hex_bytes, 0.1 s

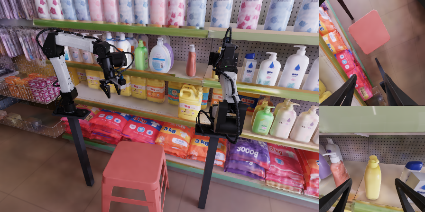R 337 294 1027, 19 -1 98, 98 0 -19, 94. L -241 473 920, 14 97 -21, -67 -6 -74, 60. Camera 774, 0 51 86, 100 0 0

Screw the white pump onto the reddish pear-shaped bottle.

7D97FF7F18007828050008008008008008008005A2
